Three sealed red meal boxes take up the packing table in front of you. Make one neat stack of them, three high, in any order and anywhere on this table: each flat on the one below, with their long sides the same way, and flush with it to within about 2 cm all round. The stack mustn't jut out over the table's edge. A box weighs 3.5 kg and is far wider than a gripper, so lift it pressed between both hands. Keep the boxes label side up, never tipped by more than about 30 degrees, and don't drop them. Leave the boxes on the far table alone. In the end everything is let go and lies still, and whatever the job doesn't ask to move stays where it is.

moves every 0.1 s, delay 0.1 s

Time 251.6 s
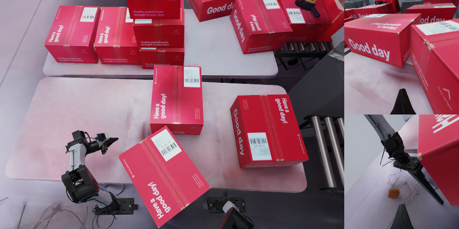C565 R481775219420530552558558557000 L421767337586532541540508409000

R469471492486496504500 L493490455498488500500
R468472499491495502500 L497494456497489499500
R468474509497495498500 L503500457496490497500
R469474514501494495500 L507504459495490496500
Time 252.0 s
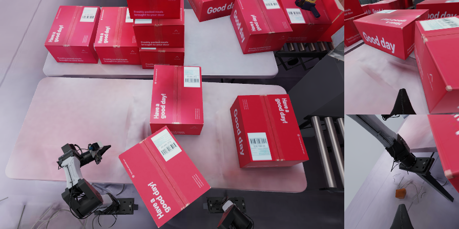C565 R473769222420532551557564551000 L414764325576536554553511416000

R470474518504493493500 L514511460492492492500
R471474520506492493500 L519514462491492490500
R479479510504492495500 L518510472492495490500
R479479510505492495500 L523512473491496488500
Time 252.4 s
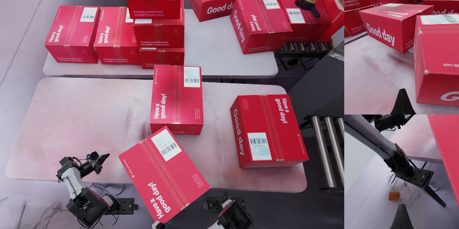C565 R466765233423535554563555554000 L414768314571538560563505422000

R478477513505491495500 L525514473491495486500
R481478509503492497500 L524513476492496486500
R480475516504493496500 L526513474490495485500
R479473517505492496500 L528513474490495484500
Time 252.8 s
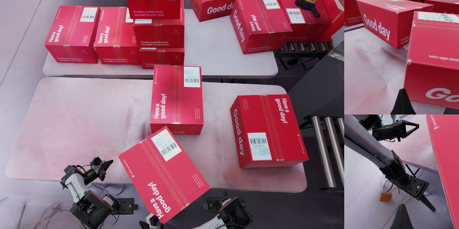C565 R462763241426538555567545559000 L417773308570538560567495426000

R482475510503492497500 L526511477491495485500
R483474516504492497500 L529511476490495483500
R483473519506491496500 L531511476490494482500
R484475513504491498500 L528509478491495483500
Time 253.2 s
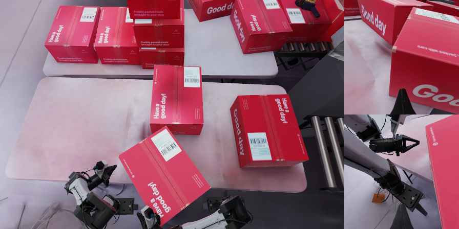C565 R459760250428540557569535563000 L422779301570536561570483430000

R484472517505491498500 L522503485494497487500
R484470519506490498500 L514496492497499490500
R485471512505491499500 L512495494498499492500
R486468517506491499500 L512495494498499492500
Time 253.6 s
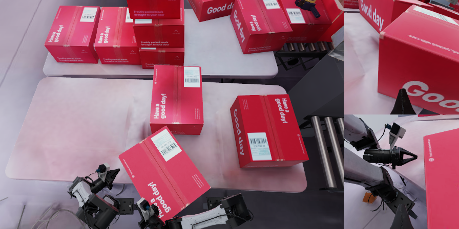C565 R457757259430541559571524567000 L425781298571535561570476433000

R486467520507490499500 L512495494498499492500
R487471514505490500500 L512495494498499492500
R488468519506491500500 L512495494498499492500
R488465521508490500500 L512495494498499492500
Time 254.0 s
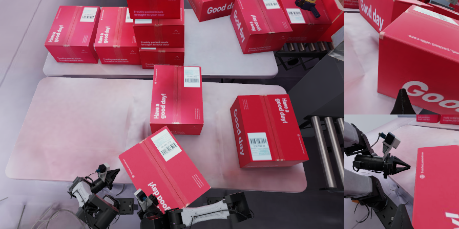C565 R456753269432542561571514569000 L425781298570535561570476433000

R488467514506490501500 L512495494498499492500
R490464519507490501500 L510495495498499493500
R490462521508490501500 L507495497499499494500
R490465516507490501500 L504496499500499496500
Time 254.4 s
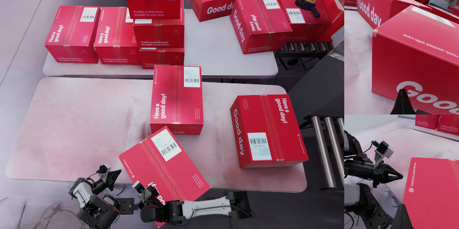C565 R456750278433542562569503572000 L427781297572534561569471434000

R492463520508490501500 L502497500501499497500
R493462521510490501500 L502497501
R493464515508490502500 L502497501
R494461519510490502500 L502497501
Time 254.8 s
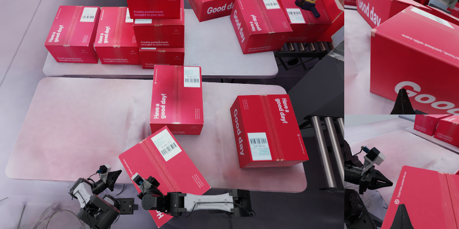C565 R458746288435541563567492574000 L428781296572534561569470434000

R495458521511489501500 L501497501
R494461516509490502500 L501496501
R497459520511491502500 L501496501
R498458520512490502500 L501496501
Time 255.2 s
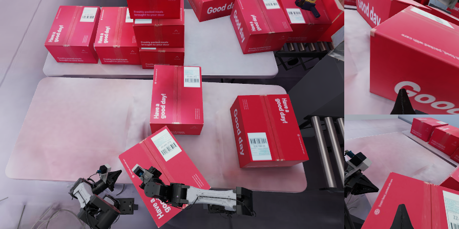C565 R460741298436540566564481574000 L428781296572534561569470434000

R497462514511490502500 L501497501
R500457519512490502500 L501497502
R501455520513490502500 L501497502
R499457515512490503500 L501497502
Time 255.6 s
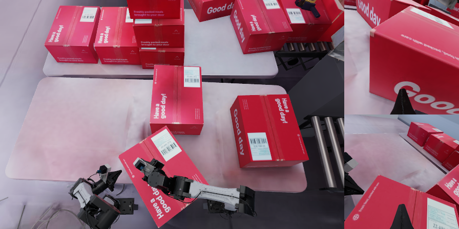C565 R463737306437538567560469574000 L428781296572534561569470434000

R502456518513490503500 L501497501
R504455518515489501500 L501498501
R501457514513490503500 L501498501
R504453517515491502500 L501498501
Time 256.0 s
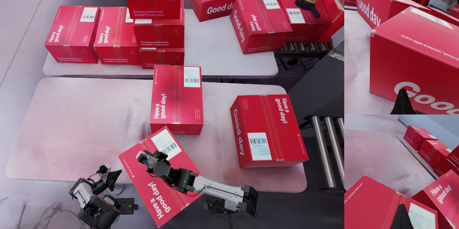C565 R467733315438536570556458572000 L428781296572534561569470435000

R506452517516490501500 L501498501
R504455513514490502500 L501497501
R508453515516491501500 L501498501
R509452515518490500500 L500498501
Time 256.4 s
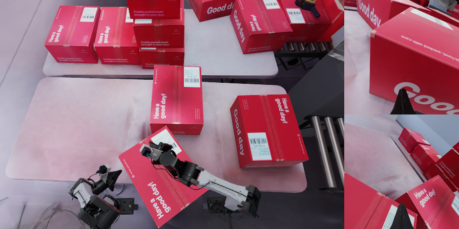C565 R473727323439533572551446567000 L428781296572533561569470435000

R506456511516490501500
R509454513517491501500
R511451514518491500500
R507454509516491501500
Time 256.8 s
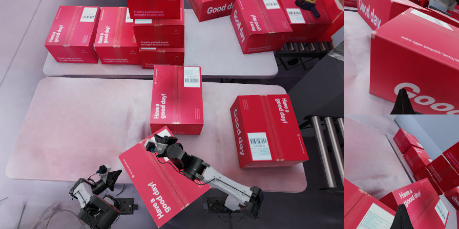C565 R478723330440530574544435562000 L428781296572533561569470435000

R512451511518492500500
R514451510520491498500
R510455507518491500500
R514454509519492498500
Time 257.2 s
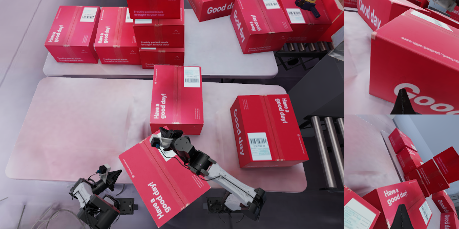C565 R486717337442526577538425554000 L428780296572532562569469435000

R515453509521491497500
R518458511521490494500
R520464512520490492500
R513481508515488491500
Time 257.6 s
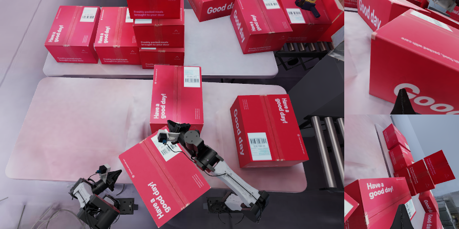C565 R494714344444523580529415544000 L428780296572532562569469435000

R507496505510487490500
R502511501505486490500
R499522499500485491500
R496526497498486492500
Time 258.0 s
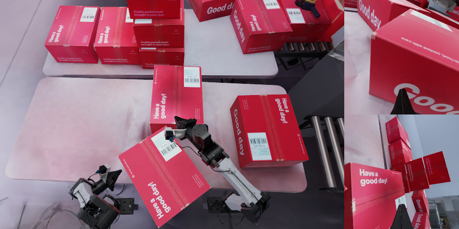C565 R501718348444527578514410542000 L428780296572532562569469435000

R496528496496486494500
R496531496495486495500
R496533497493487495500
R497535496492487496500
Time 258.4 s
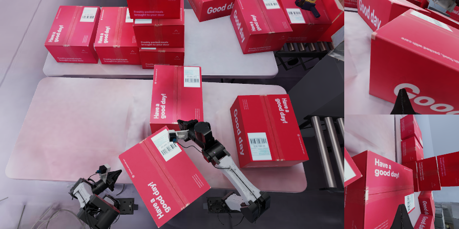C565 R505730348443540572503413550000 L428780296572532562569469435000

R496534495492486497500
R496533494492487498500
R493522495494488500500
R492516494495489501500
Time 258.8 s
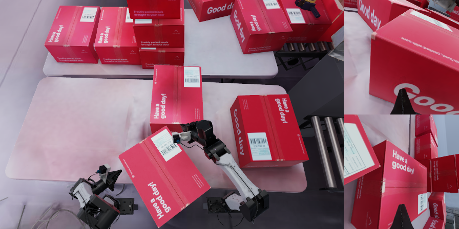C565 R509742348443551565494419559000 L428780296572532562569469435000

R492512494496489502500
R492512494496490502500
R492511495496490503500
R490509495497491503500
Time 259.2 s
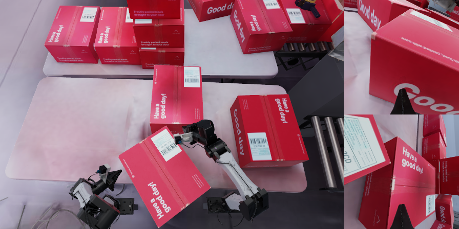C565 R511748347442556560490423563000 L428780296572532562569469435000

R490507496498491503500
R490506496498492503500
R490505496498492504500
R491506497498492504500
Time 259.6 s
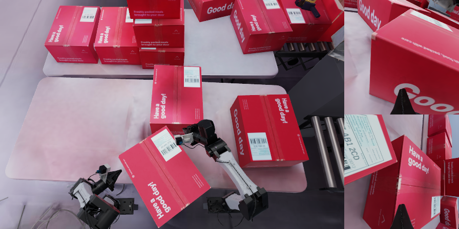C565 R512751346442559556488425565000 L428780296572532562569469435000

R490504497498492504500
R489500498499493504500
R487498498500493505500
R487496498501493505500
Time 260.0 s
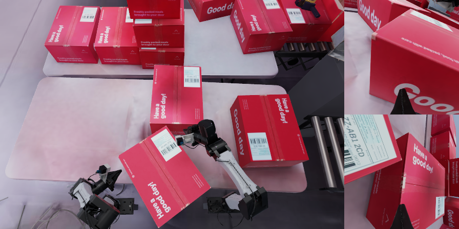C565 R513753345442561554487427567000 L428780296572532562569469435000

R487495498501493505500
R487495499501493505500
R487495499501493505500
R487495499501493505500
R487495499501494505500
R487495499501494505500
R487495499501494505500
R487495499501494505500
R487495499501494505500
R487495499501494505500
R488495500501494505500
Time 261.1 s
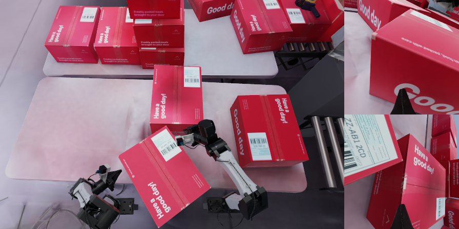C565 R513754345441561553486428568000 L428780296572532562569469435000

R491494500502496504500
R494494501502497503500
R495494500502498502500
R496495501502498502500
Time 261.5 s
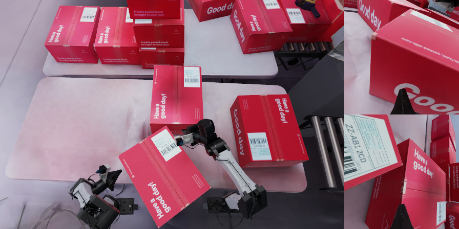C565 R511753345438560551486427567000 L428780296572532562569469435000

R497495501
R497495501
R497496500
R497496500
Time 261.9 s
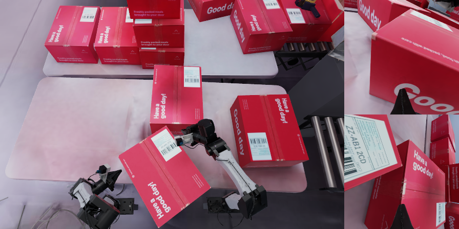C565 R511753345438559551486427567000 L428780296572532562569469435000

R497496501
R498496501
R498496501
R503510497497498500500
R509523493492496499500
R512528492490496499500
R515534488487495499500
R515536483485493499500
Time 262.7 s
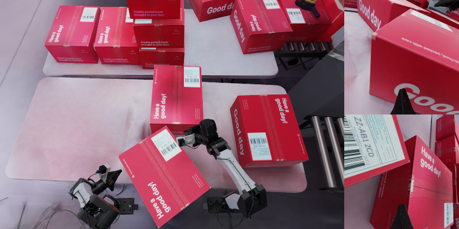C565 R514759344437562547485431571000 L428780296572532562569469435000

R512530482487494499500
R512531479485493500500
R513532475484493502500
R511525479486494502500
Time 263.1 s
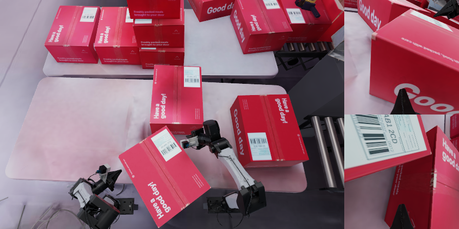C565 R519768340436568536481441579000 L428780296572532562569469435000

R513527476484495503500
R512525473483494505500
R515528467481495507500
R516528465479495508500
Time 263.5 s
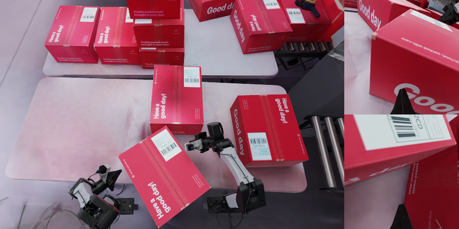C565 R524776335434571524481452586000 L428780296572532562569469435000

R513522463479496510500
R511517464479496512500
R509513463479498513500
R508510463479499514500
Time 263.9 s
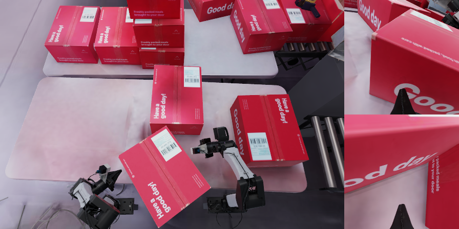C565 R530784327428569512484467593000 L428780296572532562569469435000

R507506463479500516500
R506502465480501517500
R505498467480503518500
R504495468481504519500
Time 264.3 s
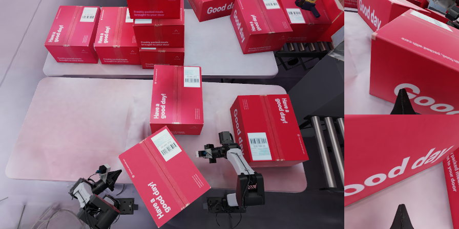C565 R533788318420560503489482598000 L428780296572532562569469435000

R503492470481505520500
R502490473482506520500
R500489479486505516500
R499487482487506516500
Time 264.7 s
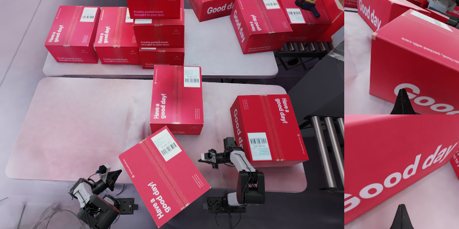C565 R536788312412547500497495600000 L428780296572532562569469435000

R500486485488506515500
R501486486487507515500
R500488488489505512500
R499488489489506512500
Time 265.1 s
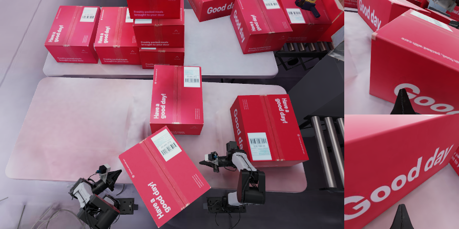C565 R537786309407537503504501600000 L428780296572532562569469435000

R500487489489507513500
R502486489487509514500
R501487492489507512500
R499488493492504509500
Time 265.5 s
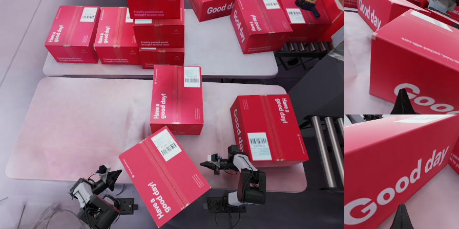C565 R538785308405529507510508599000 L428780296572532562569469435000

R498490495493502507500
R498492495494502505500
R499493495494502505500
R499493495494502504500
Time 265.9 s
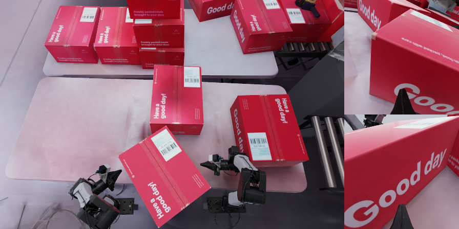C565 R538784307404526508511510599000 L428780296572532562569469435000

R499493496494501504500
R499493496494501504500
R499493496494501504500
R499493496495501504500
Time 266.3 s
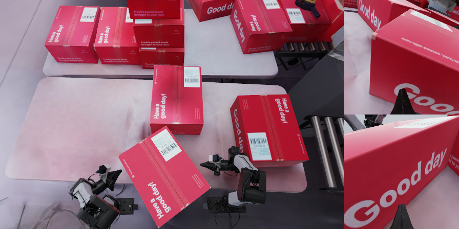C565 R538784307404525508511510599000 L428780296572532562569469435000

R499493497495502504500
R499493497495502504500
R499493497495502504500
R499493497495501503500
R499493497495501503500
R499493497495501503500
R499493497495501503500
R499493497495502503500
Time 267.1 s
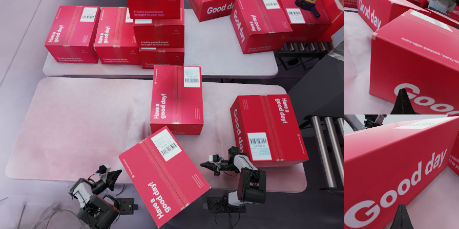C565 R538783307403525508511510599000 L428780296572532562569469435000

R499494498495501503500
R499495498496501502500
R500495498497501502500
R500496499497501502500
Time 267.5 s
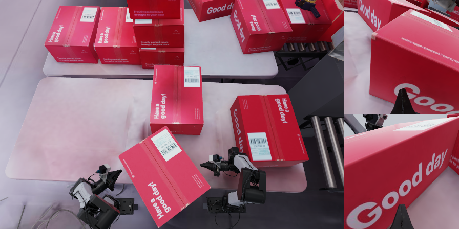C565 R538783307403524508511513599000 L428780296572532562569469435000

R500496499498501502500
R500496499
R500497499
R500497499
R494497495498497501500 L503500502500504500500
R489497492498494501500 L505500503500508500500
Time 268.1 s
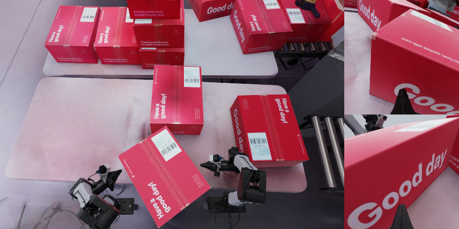C565 R538782307403523508512513598000 L428780296572532561569469435000

R486497489498492501500 L506500505500512500500
R484497488498490501500 L505500507501512500500
R487498488496492501500 L503499508503509501500
R490499489495494500500 L502498509505507502500
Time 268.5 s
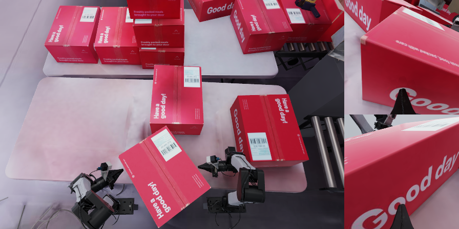C565 R534783303403523500503514599000 L430780298580531551560466428000

R493499488494495499500 L501497510506504501500
R494499487494495499500 L501495511507504500500
R494500485493494498500 L501495511507503499500
R494501484492494498500 L501494511506503499500
